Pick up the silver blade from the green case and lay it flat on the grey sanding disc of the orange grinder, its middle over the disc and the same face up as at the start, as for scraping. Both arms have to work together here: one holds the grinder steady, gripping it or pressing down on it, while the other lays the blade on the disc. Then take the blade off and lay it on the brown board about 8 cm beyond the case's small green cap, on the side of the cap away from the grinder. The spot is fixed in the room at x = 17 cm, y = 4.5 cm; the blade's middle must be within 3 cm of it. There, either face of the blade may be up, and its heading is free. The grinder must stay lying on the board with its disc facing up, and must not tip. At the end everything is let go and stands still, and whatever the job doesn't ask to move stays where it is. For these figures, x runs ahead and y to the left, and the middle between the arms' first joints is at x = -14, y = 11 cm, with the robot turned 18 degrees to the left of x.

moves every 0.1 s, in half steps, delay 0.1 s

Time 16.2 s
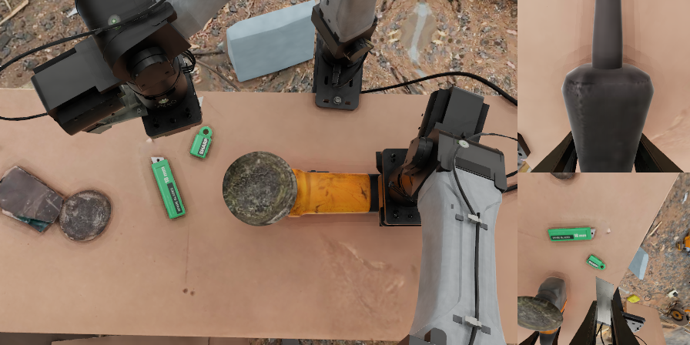C581 R470654297499600501467499594017 L549680272499600500500500400058

R459586540501490496500
R477594527500492494500
R487598521500496494500
R495590515500498494500
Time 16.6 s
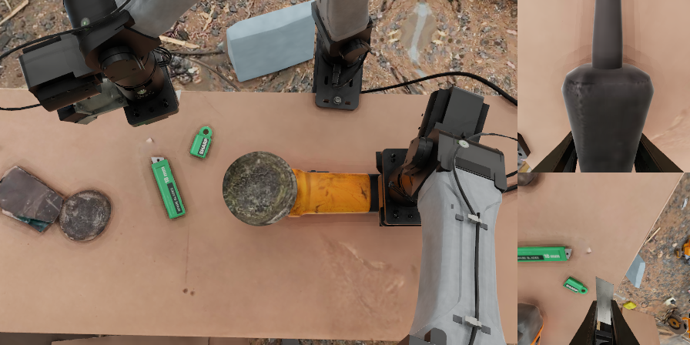C581 R461669303499600500465499594017 L549680272499600500500500400058

R498582514
R497560510
R500544506
R505534506
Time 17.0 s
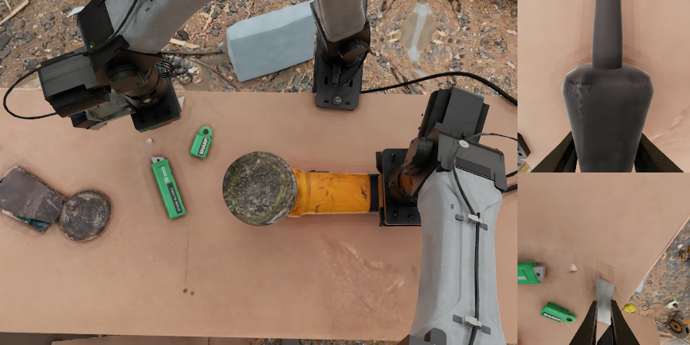C581 R461681305501600501464500593017 L549680272499600500500500400058

R505532504
R508530507
R510528507
R514528509
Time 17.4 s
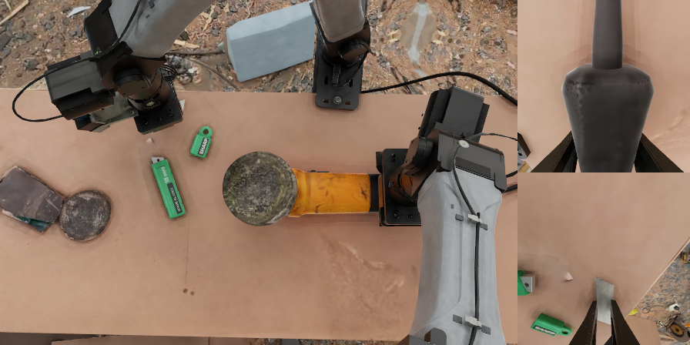C581 R460685305500600500464500593017 L549680272499600500500500400058

R514526509
R514526509502500494500
R514526509502500494500
R514526509502500494500
R514526509502500492500
R514526509502500492500
R514526509502500494500
R514526509502500494500
R514526509502500492500
R514526509502500492500
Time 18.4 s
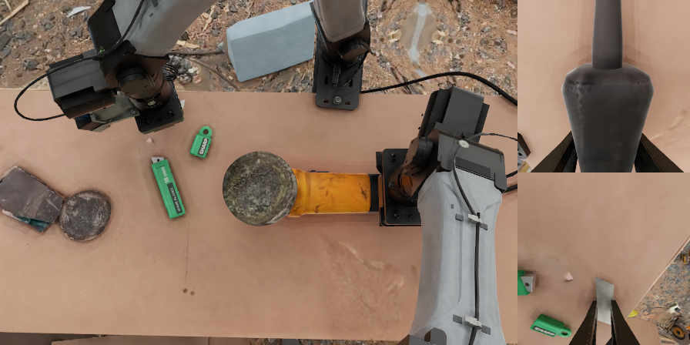C581 R460685305498600500464500593017 L549680272499600500500500400058

R514526509502500492500
R514526509502500492500
R508516507502500492514 L500498500500500500523
R505506506502500492508 L500498500500500500523
R504500501500500494518 L500496500500500500524
R503494497500500494513 L498494499500500500513
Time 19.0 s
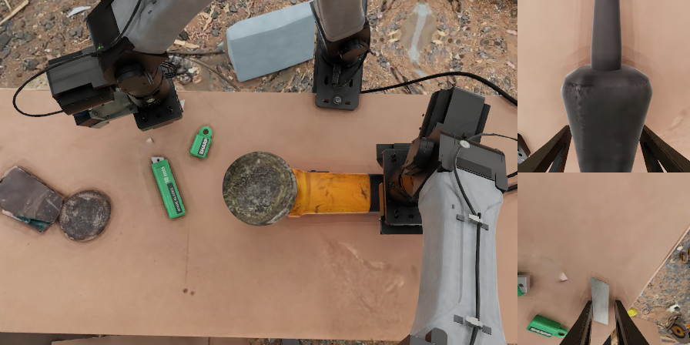C581 R460685306499600500465499594030 L549680272499600500500500400083

R501490496499498496512 L499488502500500500506
R495484494499500498505 L499484504
R486470491 L501468509
R478456489 L505454518
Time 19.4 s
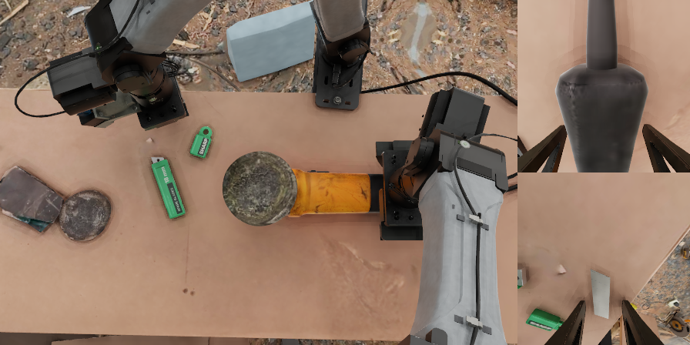C581 R462684307503600502465500594044 L549680271498600498500498400092

R472430487496500505500 L508418528509500497500
R474410488496500507500 L509392532512500495500
R474394490495500509500 L508376530512500495500
R476384490494500513500 L510364530514500494500
